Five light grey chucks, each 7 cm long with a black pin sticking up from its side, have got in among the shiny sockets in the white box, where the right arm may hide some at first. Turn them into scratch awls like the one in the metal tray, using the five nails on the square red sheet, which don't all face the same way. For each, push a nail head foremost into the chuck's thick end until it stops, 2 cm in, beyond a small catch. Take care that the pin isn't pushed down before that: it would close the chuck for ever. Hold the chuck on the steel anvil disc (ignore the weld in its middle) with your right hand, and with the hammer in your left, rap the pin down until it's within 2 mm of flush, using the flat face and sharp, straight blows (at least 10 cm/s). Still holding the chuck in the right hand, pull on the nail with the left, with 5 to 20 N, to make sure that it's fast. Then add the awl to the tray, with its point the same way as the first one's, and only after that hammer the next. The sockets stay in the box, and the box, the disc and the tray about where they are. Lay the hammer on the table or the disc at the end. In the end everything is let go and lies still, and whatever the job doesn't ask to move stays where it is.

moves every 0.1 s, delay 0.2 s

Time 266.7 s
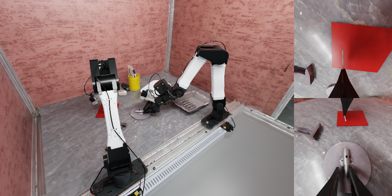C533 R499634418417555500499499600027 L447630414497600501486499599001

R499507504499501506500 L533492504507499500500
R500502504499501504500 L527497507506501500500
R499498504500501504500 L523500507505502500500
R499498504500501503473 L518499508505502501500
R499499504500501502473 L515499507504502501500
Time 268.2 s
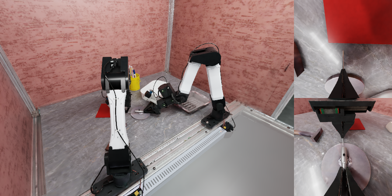C533 R498636419412548500500500600011 L466635414497600506493494600001

L502495501
L501495501
L500496501
L500496501
L500497501
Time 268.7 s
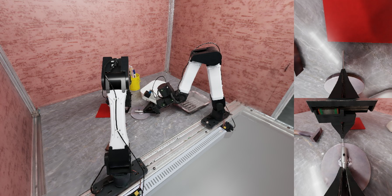C533 R498636419413549500500500600011 L466634415497600506492494600001

hold
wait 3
L503501500499501500500
L506501500499502500500
L508501500
L509501501499503500500
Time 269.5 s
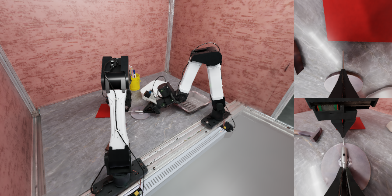C533 R498636419413549500500500600011 L467634415497600507493493599001

L509501500499503500500
L509501500
L509501500499503500500
L509501500499503500500
L516501499499504498500
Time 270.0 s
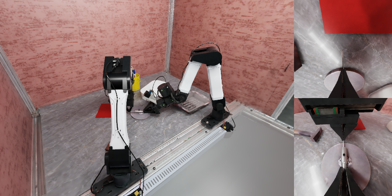C533 R498636419413549500500500600011 L470633415497600507496492600001

L522501499499505495500
L527501499499505493500
L530501498499505490500
L532500498498504488500
L534500497498504486500
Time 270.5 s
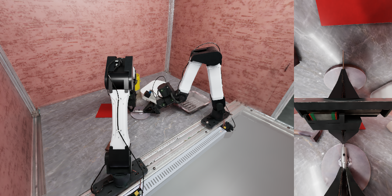C533 R498636419413549500500500600011 L474634416497600508500492600001

L533499498498504487500
L533499498498504487500
L532499498498504487500
L532499498498504487500
L532499498498504487500
L532499498498504487500
L532499498498504487500
L532499498498504487500
L517500499499502493500
L503500499499501498500
L504500499499501498520
L505500499499501498520
L504500499499501498514
L502500500
hold
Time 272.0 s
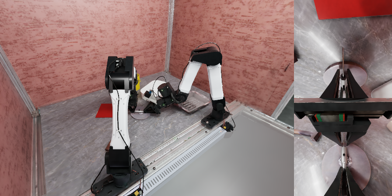C533 R498636419413550500500500600011 L476634415500600508501492600019

hold
hold
hold
L498497498498500500500
L496495495497500500500
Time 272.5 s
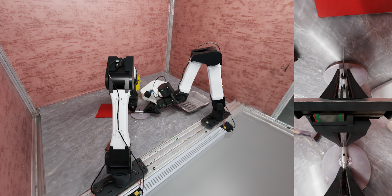C533 R498636419413550500500500600011 L476633415500600507501493600019

L491485496498501500511
L487477497499502500511
L484472499506511500509
L481469499512520501500
L484477489516535501500
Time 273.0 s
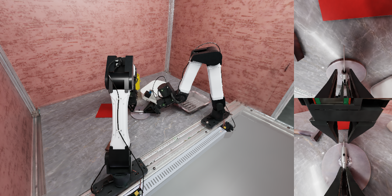C533 R498636419413550500500500600011 L474629415501600506503493600031

L487488484518546502500
L489500478518554503505
L489504478519558504505
L488503480520560508506
L488500481521561511500
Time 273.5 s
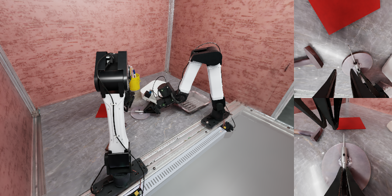C533 R498636419413550500500500600011 L468624405508598519549479585037

L489498484523561515500
L490499483523560517500
L491500481523559517500
L491501480523559517500
L489505479520550515500
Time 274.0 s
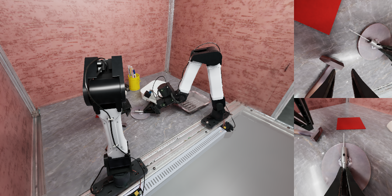C533 R498636419413550500500500600011 L465624393514594531593477528040

L488508477517542514500
L490510482511529510500
L491510487508519507500
L495505498506512505500
L497503503506507503500
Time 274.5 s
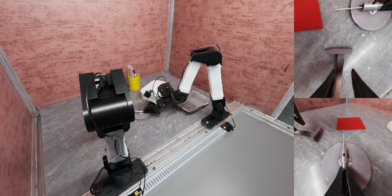C533 R498636419413549500500500600011 L462627381518592535598488484040

L499500507506505502500
L499500507505503501500
L500500506505502500500
L500500506504501500500
L500500505504501500500
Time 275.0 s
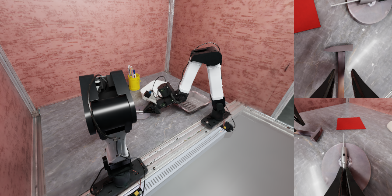C533 R498636419413549500500500600011 L461628381517592536597490478040

L499499504
L499499502
hold
hold
hold
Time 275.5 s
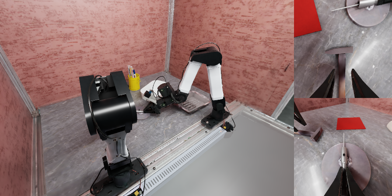C533 R498636419413549500500500600011 L461627382518590539597491477040

hold
L498503504501501500500
L495506509502501501500
L495513509
L496521507
L499523501499501500500
L501522497498501499500
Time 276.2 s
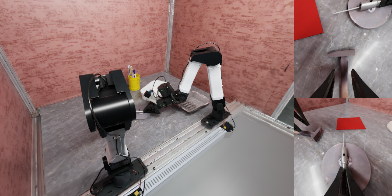C533 R498636419413549500500500600011 L460630384518590540597492476040

L501513499
L500507501
L499503502
L500502501
L500503500499500499460
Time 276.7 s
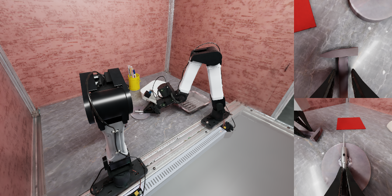C533 R498636419413549500500500600011 L461635383518590540596491475040

L500503499498500499460
L500503499498500500480
L500503500498500500480
L500503499498500500480
L500503499
L500503499
L500503499
L499503499
L502498493496499499490
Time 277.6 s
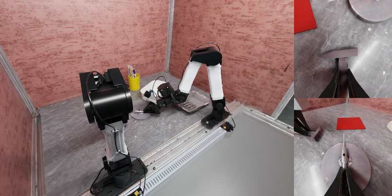C533 R498636419413549500500500600011 L461635383519590540596491475021

L504494488493500498490
L503478490494500499490
L501463493496500500490
L497455508505505508490
L493452523514511515490
L495461531519520523490
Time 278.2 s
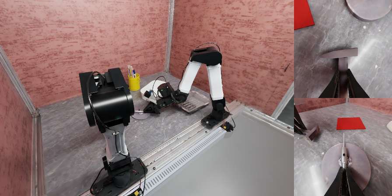C533 R498636419413549500500500600011 L461628382520591536596489475021

L498467535522527527490
L499470538525531531490
L500471539527533532490
L503471538528534533490
L505468541530535533490
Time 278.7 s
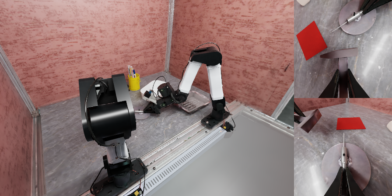C533 R498636419413549500500500600011 L465620390511586550582520446021

L508462543535537531490
L511457545539539528490
L514453543544541523490
L517451541547543518490
L515454535548543515490
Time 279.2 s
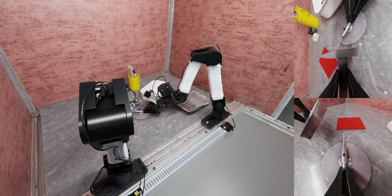C533 R498636419413549500500500600011 L471616399515572568541558430021

L517455531548544514490
L517456527549544513490
L518457524549544513490
L515459523548542513490
L512458525548540513490
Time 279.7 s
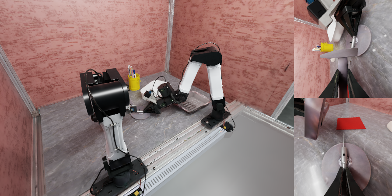C533 R498636419413549500500500600011 L473615405545544578508585448021

L510463529542532513490
L510473529534524511490
L514484527523515508490
L517492527514508505490
L519495521508505503490
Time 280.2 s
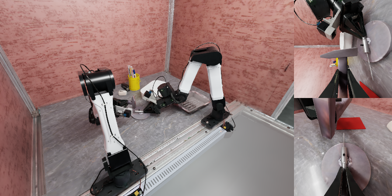C533 R498636419413549500500500600011 L475613414567521571489598482021

L515494517505503501490
L506492513504501501490
L500490510504499501490
L498489508505499501490
L498490508504499501490
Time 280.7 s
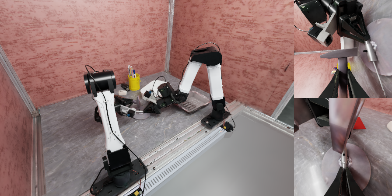C533 R498636419413549500500500600011 L480615418572519567487598485021

L498490507504499501490
L498490507504499501490
L499491506504499501490
L500493504503499501490
L500496503
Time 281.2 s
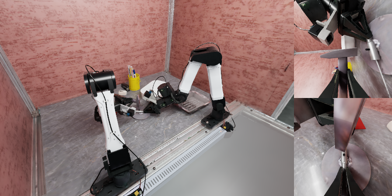C533 R498636419413549500500500600011 L480613419571518568487598487021

L500498501
hold
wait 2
L501527499
L502554497
L503552497
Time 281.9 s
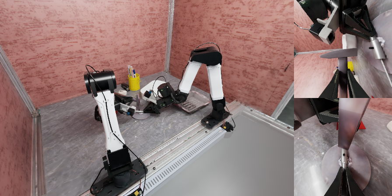C533 R498636419413549500500500600011 L480613420570517569486598490021

L503531496
L502486496
L501461495496499500490
L501463496496499500490
L501472497
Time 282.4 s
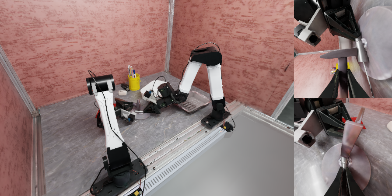C533 R498636419413549500500500600011 L480620420571517569487599489021

L501498496496500499490
L501514496493500498490
L501512496495500498490
L501511496496500499490
L501509497496500499490
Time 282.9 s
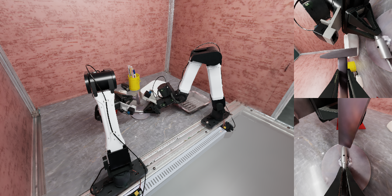C533 R498636419413549500500500600011 L480611420571516569486599492021

L501507497
L500504498
hold
hold
hold
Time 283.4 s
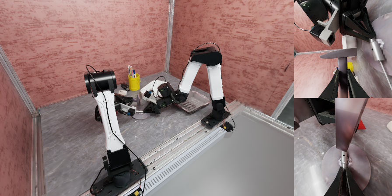C533 R498636419413549500500500600011 L481613419571518568487598488021

hold
L496500494499500499490
L492501488497500498490
L484504479490492498490
L475504474485485498490
L475505471477474499490
R501499500 L475508473471465501490
R501497500 L479515470465460501490
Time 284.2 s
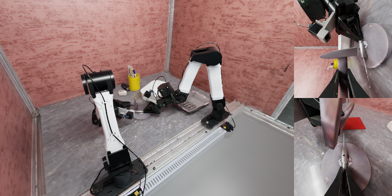C533 R498636419413549500500500600011 L475616411562527574493596471021

R501495500 L480521466461458499490
R500493500 L482521464460457498490
R500492500 L482521461460456498490
R500492500 L485517461463458495490
R499492500 L486513462465458492490
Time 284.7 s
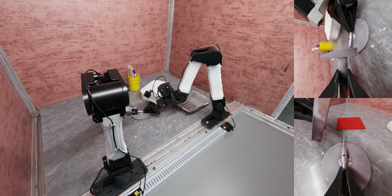C533 R498636419413550500500500600011 L472617402524559577511577437021

R499492500 L488508467470459484490
R498492500 L490501473476460478490
R498493500 L491500473480459473490
R497493500 L494501473481458469490
R496493501 L495500475482458468490
